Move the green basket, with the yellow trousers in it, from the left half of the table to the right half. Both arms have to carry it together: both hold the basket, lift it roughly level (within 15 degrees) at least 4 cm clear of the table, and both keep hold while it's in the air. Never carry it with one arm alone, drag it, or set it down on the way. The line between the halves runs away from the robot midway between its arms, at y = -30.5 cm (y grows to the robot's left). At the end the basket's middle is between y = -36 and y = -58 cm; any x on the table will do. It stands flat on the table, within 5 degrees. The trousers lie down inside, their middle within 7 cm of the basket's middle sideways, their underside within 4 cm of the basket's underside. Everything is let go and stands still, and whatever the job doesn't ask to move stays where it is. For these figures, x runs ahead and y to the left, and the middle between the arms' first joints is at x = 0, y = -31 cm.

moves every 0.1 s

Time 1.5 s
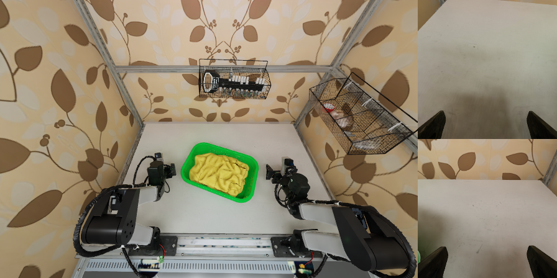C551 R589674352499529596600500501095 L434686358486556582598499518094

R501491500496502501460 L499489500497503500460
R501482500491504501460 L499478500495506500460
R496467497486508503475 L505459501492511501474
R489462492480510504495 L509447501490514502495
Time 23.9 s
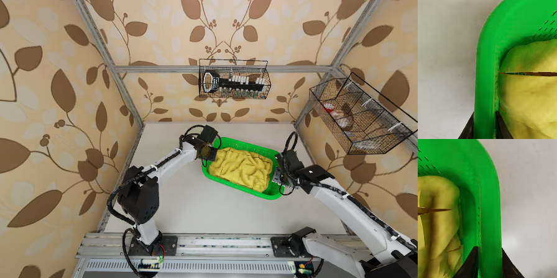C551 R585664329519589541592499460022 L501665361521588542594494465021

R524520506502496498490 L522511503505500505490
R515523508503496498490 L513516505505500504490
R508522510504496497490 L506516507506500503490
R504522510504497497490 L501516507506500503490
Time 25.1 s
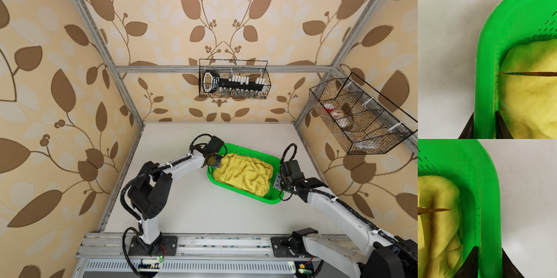C551 R590680330517588544592501461022 L506679361520587545594496466021

R502512502499498497490 L499512502502501503490
R502511501499498496490 L499512502501501503490
R502510501499498496490 L499512501501501503490
R502509501499498496490 L499512501501501503490
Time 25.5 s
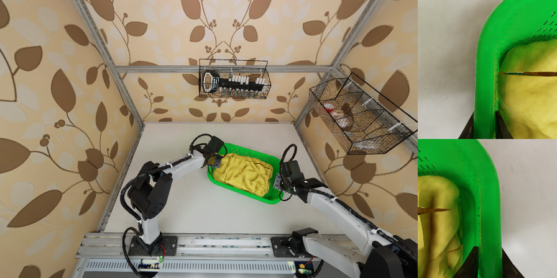C551 R590680330517588544592502461022 L506679362520587545594496466021

R502509501499498496490 L499512501501501503490
R502509501499498496490 L498512501501501503490
R502509501499498496490 L498512501500500503490
R502509501499498496490 L499512501500501503490
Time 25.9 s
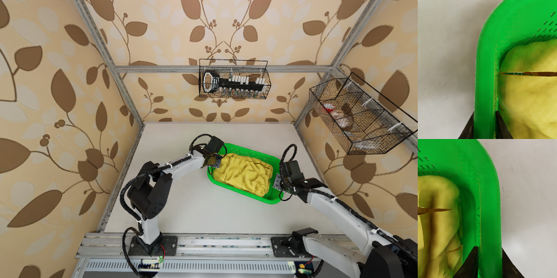C551 R590680330517588544592502461022 L506679362520587545594496466021

R502509501499498496490 L499512501500501503490
R502509501499498496490 L499512501500501503490
R502509501499498496490 L499512501500500503490
R502509501499498496490 L499512501500501503490
R502509501499498496490 L499512501500501503490
R502509501499498496490 L499512501500501503490
R502509501499498496530 L499512501500501503530
R502509501499498496530 L499512501500501503530
R502509500498499496525 L498512500500500503526
R498505502 L500507498
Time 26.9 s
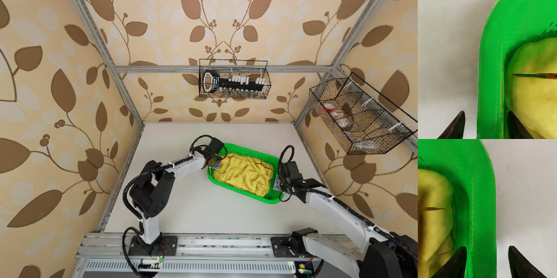C551 R592683329521588542593495463050 L505682362516587546594501465050

R496501504 L503500498
R496500504502500503500 L504497499
R495500504502500504500 L504496499
R495490504502500504500 L503487499
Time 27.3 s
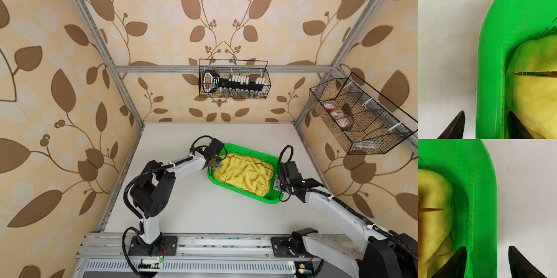C551 R592683329522588542593494464050 L505683362516587546594501465050

R495480503501501504500 L503477499
R493463499501501504500 L502459495
R492447496502501504500 L501442492
R494445480502501504500 L489434482500500497500
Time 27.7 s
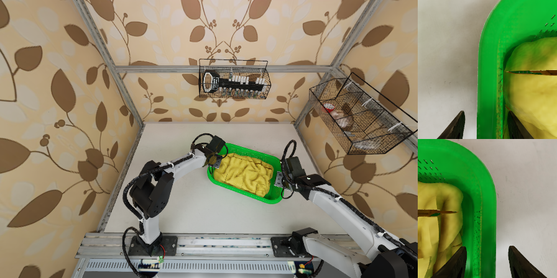C551 R591672330521587545594495465050 L505677362515588545593502465050

R498452463499502504500 L476430472501499496500
R501472458496503504500 L471445471500499497500
R502487463495503503500 L473465474
R501496473495503503500 L478487480496499499500
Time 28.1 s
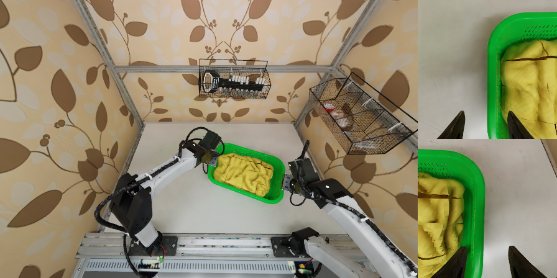C551 R591662321521586546594496466050 L500661355518585549593501463050

R499498480496503503500 L480497484495499500500
R499497485498503504500 L483493487496499499500
R498496488499503504500 L487486488498499497500
R498496489500503505500 L488482489499499496500
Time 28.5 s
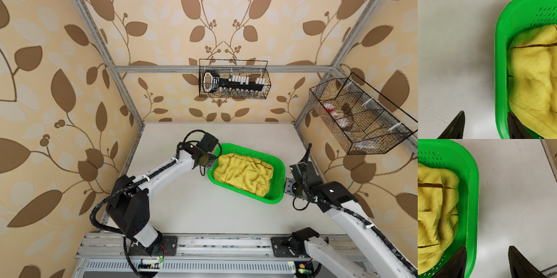C551 R592661317522587544594494466050 L497663353515587546593503463050

R497496490500503505500 L488483489499498495500
R497496491501503504500 L488485490499498496500
R496497494500503504500 L491487491498499496500
R496498496500503504500 L494488493498499496500
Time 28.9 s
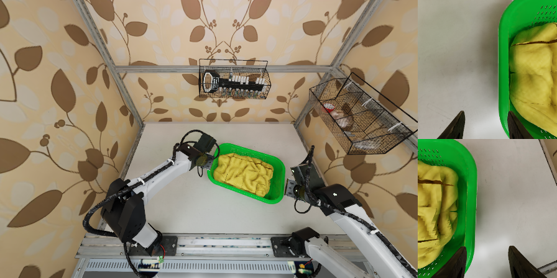C551 R592661315522587544594494465050 L495662351515587547593503463050

R497498497500503504500 L495489494498499496500
R496498498500503505500 L495488494498499496500
R496498499501503505500 L496488494499498496500
R496498499501502505500 L496488494499498496500
R496498499501502505500 L496488494499498495500
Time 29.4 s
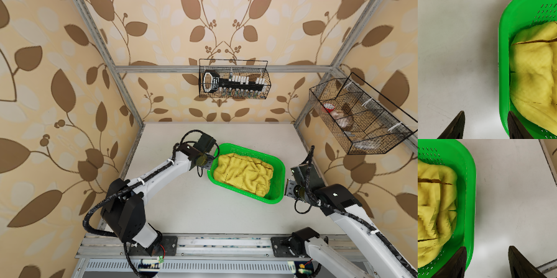C551 R592661314522587544594494465050 L494662351515587546593503463050

R496498499501502505500 L496488494499498495500
R495498499500502505500 L496488495499498495500
R495499499500502504500 L497487496499498495500
R495499499500502504500 L497486496499498495500
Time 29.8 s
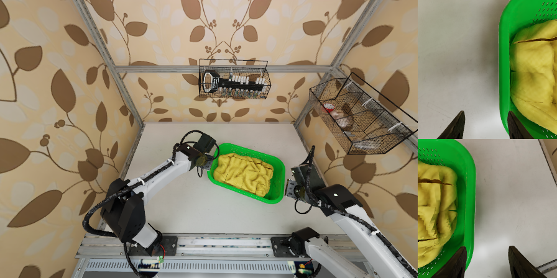C551 R592660314522587544593494465050 L494663351515588546593503463050

R496499500500502504500 L497486496499498495500
R496499500500502504500 L497486496499498495500
R496498500500502504500 L497486496499498495500
R496498500500502504500 L497486496499498495500
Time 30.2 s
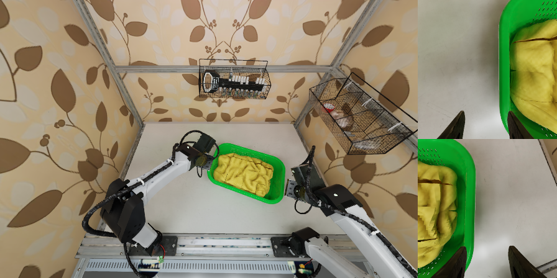C551 R592660314522587544593494465050 L494662351516588545593502463050

R496499500500502504500 L497487496500498496500
R496498500500502504500 L499489498500499496500
R496498500500502504500 L501493499
R496498500500502504500 L501497500
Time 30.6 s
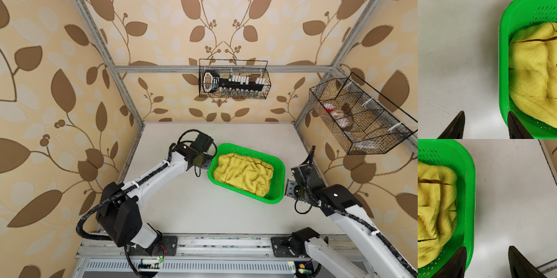C551 R592660314522587544593494464050 L493660350518587545593500464050

R496498500500502504500 L501498501
R496498500500502504500 L501497501
R496498500500501504500 L501497502
R496498500500500503500 L501497502
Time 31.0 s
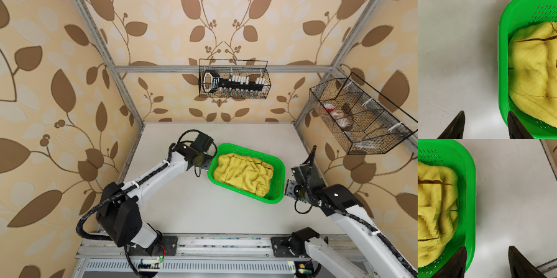C551 R592660314521588543593496463050 L493660350518588545593499464050

done
